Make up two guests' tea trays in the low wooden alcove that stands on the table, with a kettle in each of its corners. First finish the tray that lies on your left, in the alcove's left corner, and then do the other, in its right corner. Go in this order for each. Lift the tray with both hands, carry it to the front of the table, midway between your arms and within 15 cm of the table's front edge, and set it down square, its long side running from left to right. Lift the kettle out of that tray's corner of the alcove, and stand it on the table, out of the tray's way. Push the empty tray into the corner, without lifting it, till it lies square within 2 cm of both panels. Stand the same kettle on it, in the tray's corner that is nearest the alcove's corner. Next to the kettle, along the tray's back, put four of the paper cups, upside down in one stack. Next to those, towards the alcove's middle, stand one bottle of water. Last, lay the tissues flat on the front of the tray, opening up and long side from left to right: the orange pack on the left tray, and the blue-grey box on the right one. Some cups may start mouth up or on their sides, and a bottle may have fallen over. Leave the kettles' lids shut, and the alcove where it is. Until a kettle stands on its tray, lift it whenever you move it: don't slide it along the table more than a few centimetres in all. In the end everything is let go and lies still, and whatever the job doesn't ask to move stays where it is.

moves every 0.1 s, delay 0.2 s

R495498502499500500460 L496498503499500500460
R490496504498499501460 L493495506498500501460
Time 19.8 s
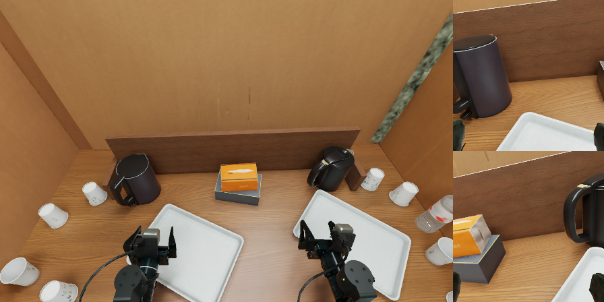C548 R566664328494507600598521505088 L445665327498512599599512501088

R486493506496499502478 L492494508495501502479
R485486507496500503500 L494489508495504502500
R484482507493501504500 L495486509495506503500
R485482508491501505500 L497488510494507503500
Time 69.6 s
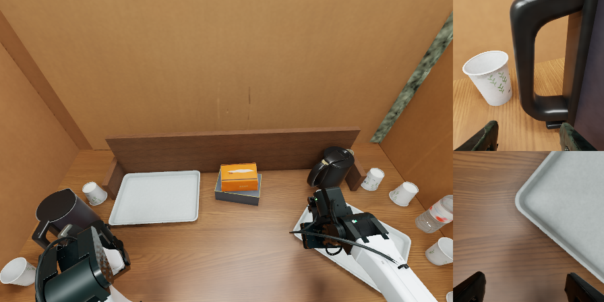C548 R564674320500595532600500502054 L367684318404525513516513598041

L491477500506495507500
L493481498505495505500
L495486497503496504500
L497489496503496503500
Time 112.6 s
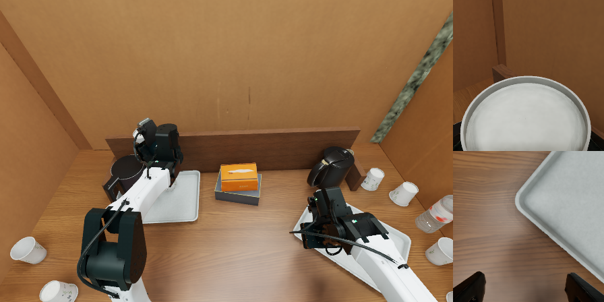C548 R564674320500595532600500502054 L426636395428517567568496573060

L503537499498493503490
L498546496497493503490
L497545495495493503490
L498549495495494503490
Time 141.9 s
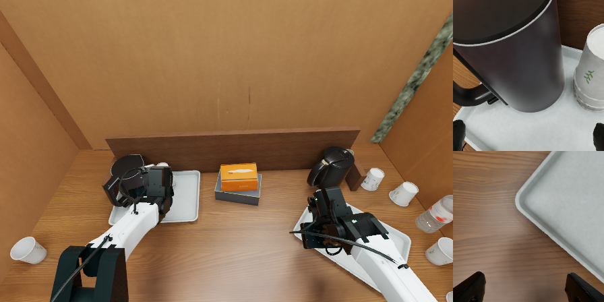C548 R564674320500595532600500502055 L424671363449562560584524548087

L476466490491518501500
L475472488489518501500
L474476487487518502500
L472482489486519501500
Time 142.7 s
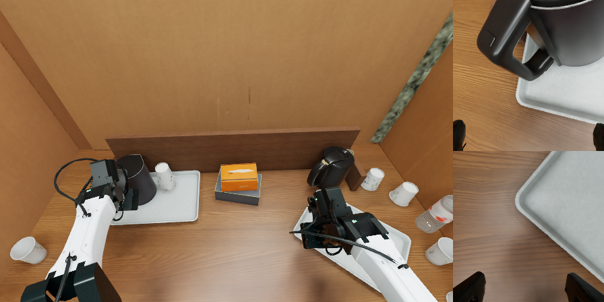C548 R564674320500595532600500502055 L403667350461582541592535517087

L464482492485519503500
L462485491484519504500
L461488490483519504500
L473489495490514504500
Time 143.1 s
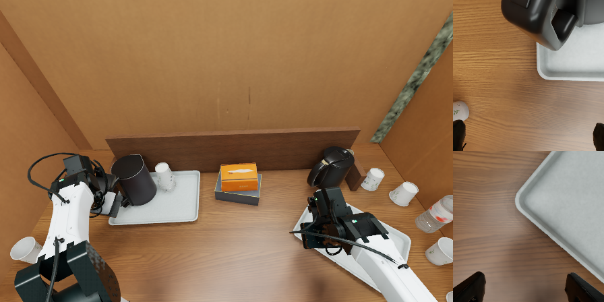C548 R564674320500595532600500502055 L392666344467591525594535496087

L471490495489514504500
L467491491486514504500
L457494489483514505500
L455497487480515505500
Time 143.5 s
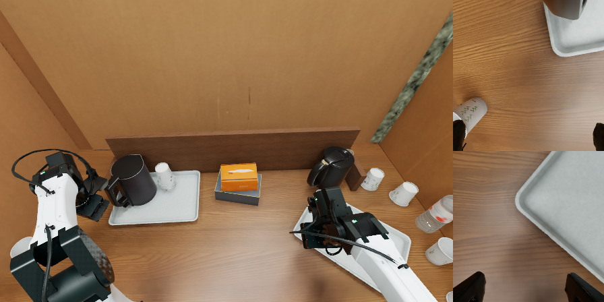C548 R564674320500595532600500502055 L383666341470594514592533477087

L455499488479515506500
L454499489479516506500
L455502488478515506500
L455504488478515506500
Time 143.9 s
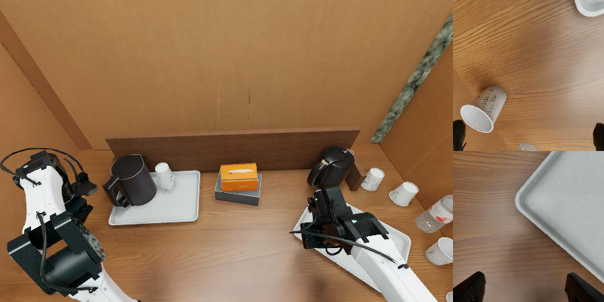C548 R564674320500595532600500502055 L370668338469595497587527459087

L456506488477515506500
L457506488477514506500
L457507488476514506500
L458507488476513505500
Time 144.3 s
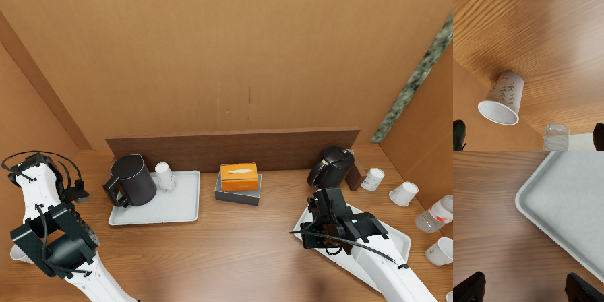C548 R564674320500595532600500502055 L356674335464591478578517440087

L459508487477512505500
L460508487479511505500
L471502488484508504500
L478503487489505503500
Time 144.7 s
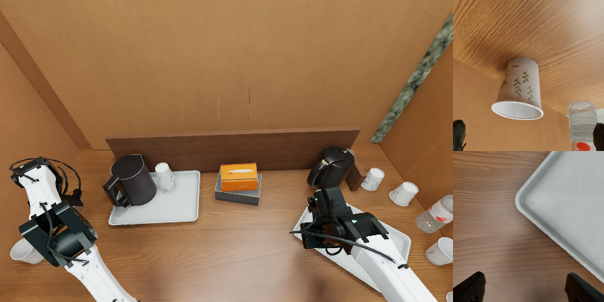C548 R564674320500595532600500502055 L345679333458583464571506430087

L483504487493504502500
L485506487495503501500
L489509485494502499500
L491504489496501500500
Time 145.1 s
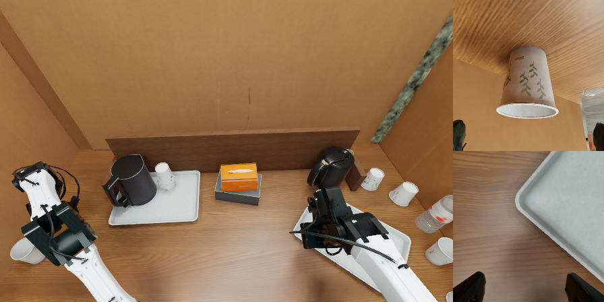C548 R564674320500595532600500502055 L339684330454578458567499426087

L491504492497501501500
L491506493
L491506491499501500500
L491506491
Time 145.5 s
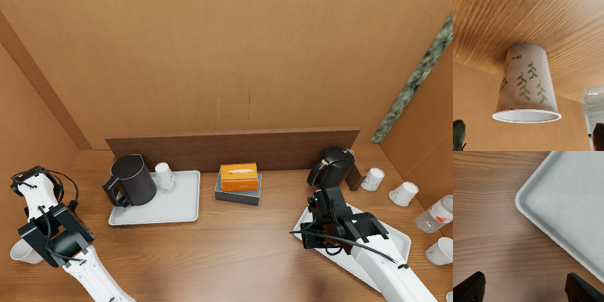C548 R564674320500595532600500502055 L337685329454577457567498425087

L491505490499501500500
L492501492
L494498493
L496494495
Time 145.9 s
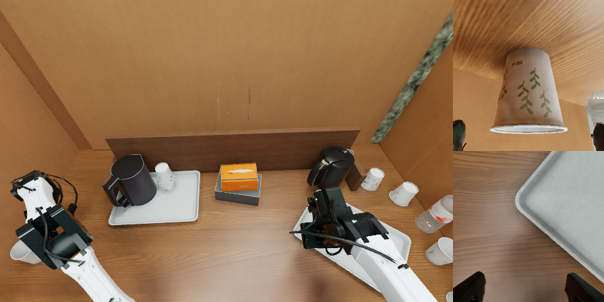C548 R564674320500595532600500502055 L335689328454577457566498425087

L496493496
L496493497
L496493497
L497493497
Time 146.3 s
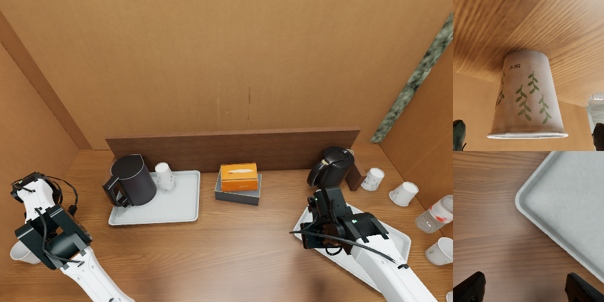C548 R564674320500595532600500502055 L335690327454577456566497425087

L497493498
L498493499
L499493500
L499494500
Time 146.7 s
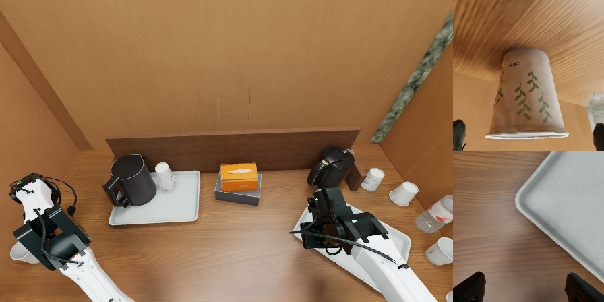C548 R564674320500595532600500502055 L334690326454577456566496425087

L499494500
L499494500
L500495500
L500496500
hold
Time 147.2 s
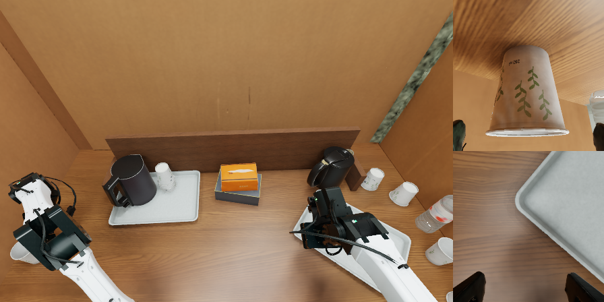C548 R564674320500595532600500502055 L334689326453577457566497425087

hold
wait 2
L493513493
L486524487499500498500
L488524485498500496500
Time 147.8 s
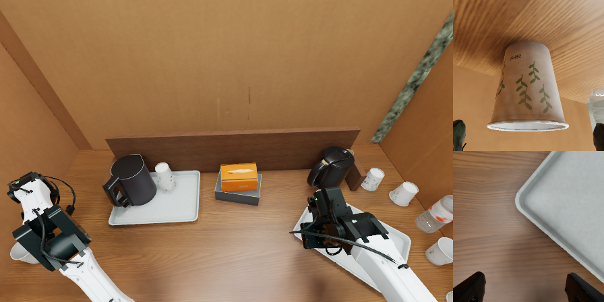C548 R564674320500595532600500502055 L333689327452577458566499425087

L488527484497500496500
L488537487498501496500
L491541488497502495500
L493542486496502493500
